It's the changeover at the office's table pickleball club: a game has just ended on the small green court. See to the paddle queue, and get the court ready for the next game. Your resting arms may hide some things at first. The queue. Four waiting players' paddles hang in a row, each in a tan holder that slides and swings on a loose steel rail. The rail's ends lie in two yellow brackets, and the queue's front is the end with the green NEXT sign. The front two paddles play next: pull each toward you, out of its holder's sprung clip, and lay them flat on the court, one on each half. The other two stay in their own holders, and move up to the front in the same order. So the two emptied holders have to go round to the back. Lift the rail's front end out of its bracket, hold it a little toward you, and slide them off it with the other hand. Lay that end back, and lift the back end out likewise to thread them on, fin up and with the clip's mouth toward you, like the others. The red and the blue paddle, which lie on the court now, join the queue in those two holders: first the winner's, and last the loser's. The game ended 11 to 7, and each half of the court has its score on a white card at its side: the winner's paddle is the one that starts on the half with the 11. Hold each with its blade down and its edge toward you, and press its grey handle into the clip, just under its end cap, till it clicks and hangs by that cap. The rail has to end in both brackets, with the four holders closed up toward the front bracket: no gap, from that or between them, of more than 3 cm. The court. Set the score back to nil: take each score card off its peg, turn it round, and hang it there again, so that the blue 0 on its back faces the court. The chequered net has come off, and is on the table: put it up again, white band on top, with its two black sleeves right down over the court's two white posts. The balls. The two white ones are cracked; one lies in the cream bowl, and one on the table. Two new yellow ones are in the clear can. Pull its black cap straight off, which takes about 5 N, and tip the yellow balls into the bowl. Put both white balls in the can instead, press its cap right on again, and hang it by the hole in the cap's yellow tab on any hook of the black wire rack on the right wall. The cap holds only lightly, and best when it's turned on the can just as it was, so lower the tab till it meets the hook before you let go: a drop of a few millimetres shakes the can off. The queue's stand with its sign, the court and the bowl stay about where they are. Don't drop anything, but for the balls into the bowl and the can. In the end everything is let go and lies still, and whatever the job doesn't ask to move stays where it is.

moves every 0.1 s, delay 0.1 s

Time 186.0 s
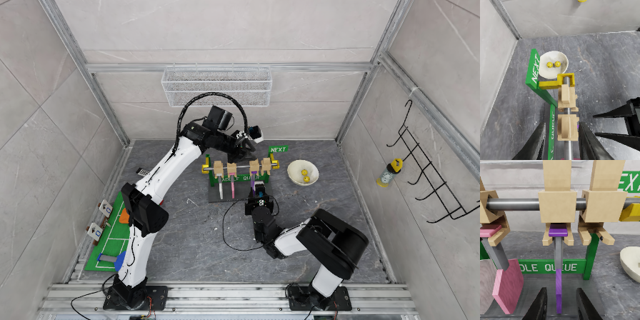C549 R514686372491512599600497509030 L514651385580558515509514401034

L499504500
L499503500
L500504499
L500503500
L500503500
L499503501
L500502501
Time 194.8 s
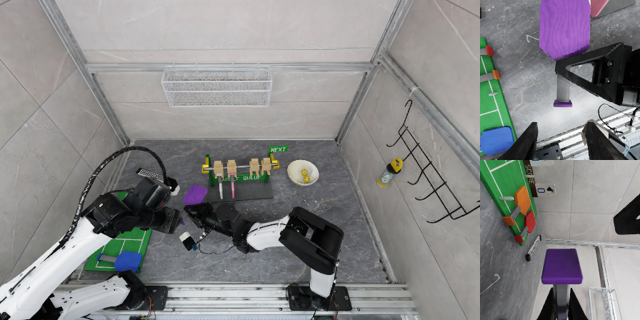C549 R451678347411513545487401502012 L448667332523589539595489470050

R500497500
R500497500
R500497500
R500497500
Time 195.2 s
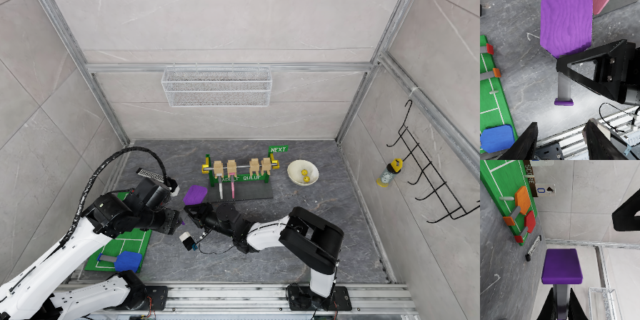C549 R451678347411513545487401502012 L447667332522589539595490470050

R500497500
R500497500
R500497500
R500497500
R500497500
R500498500
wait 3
L501502502
L502505503500501500500
L503505503
L504505505
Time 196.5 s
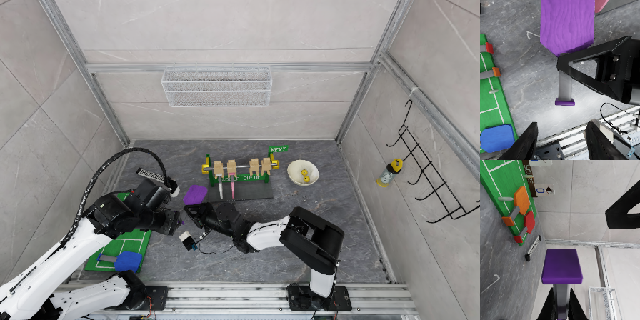C549 R451678347411512545487401502012 L447668331522590538595490470050

L505506506500502499500
L506506506
L506506506
L507507506
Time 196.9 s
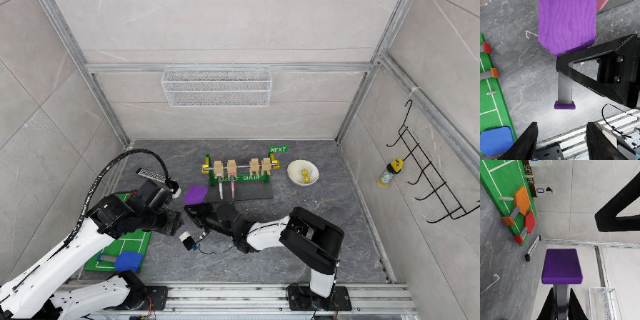C549 R451678347411512545487401502012 L448670332522590538595490469050

L506507505
L506507505
L506507506
L506506506
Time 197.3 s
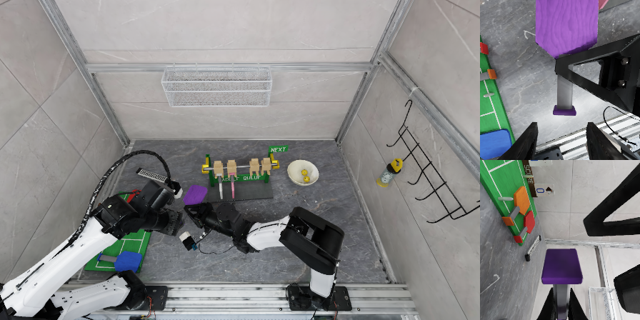C549 R451678347411512545487401502012 L448672333522590538595490469050

L506507506
L506507506
L506507506
L506507506
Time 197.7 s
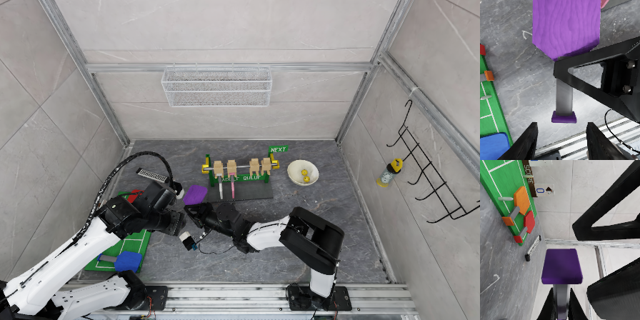C549 R451678347411512545487401502012 L449675333522590538595490469050

L506507506
L506507506
L505504505
L505502504
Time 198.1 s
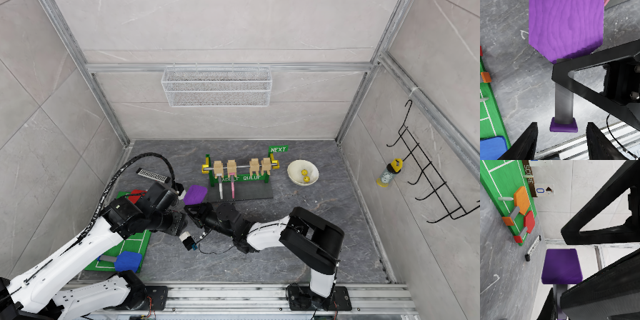C549 R451678347411512545487401502012 L450677334522590538595490469050

L504500503
L503501503
L503501503
L503501502
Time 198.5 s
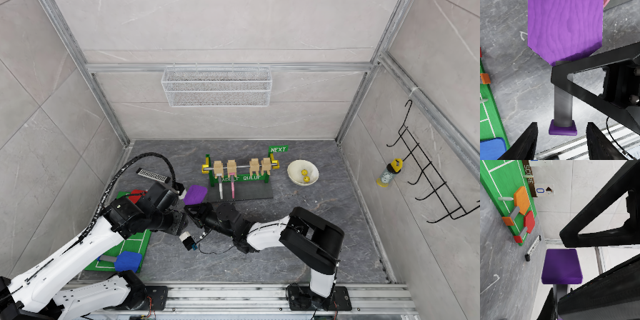C549 R451678347411512545487401502012 L450677335522590538594490469050

L502501502
hold
hold
hold
